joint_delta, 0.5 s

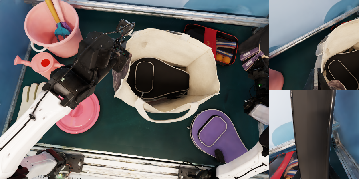R joints -30 130 62 67 -31 24, 524 -511 115, 100 1 -1, 0 -91 -41, 29. L joints -31 92 88 -27 -8 8, 427 73 300, 80 -32 -51, -47 -86 -19, 8. Camera 150 7 803, 25 2 -97, 11 -99 1

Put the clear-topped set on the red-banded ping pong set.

R500501503489502497471 L500499499483493492492
